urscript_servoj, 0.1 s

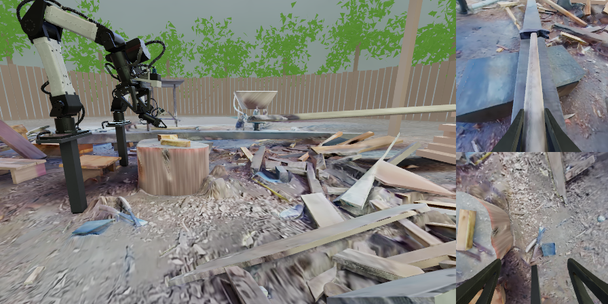R joints -10 80 57 -47 2 3, 301 -329 394, 34 -9 -94, -24 -97 1, 93. L joints 67 122 27 49 44 35, 236 537 235, 83 20 -52, 24 -97 1, 28. Camera 523 -1158 404, 12 97 -22, 99 -12 0
servoj([-0.1754, 1.3928, 1.0016, -0.8238, 0.0268, 0.0563]) # right
rq_move(4) # right
servoj([1.1774, 2.1309, 0.4797, 0.8529, 0.7646, 0.6063]) # left
rq_move(180) # left

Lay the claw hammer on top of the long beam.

rq_move(1) # right
servoj([1.1715, 2.1984, 0.4775, 0.9037, 0.7412, 0.5928]) # left
rq_move(255) # left
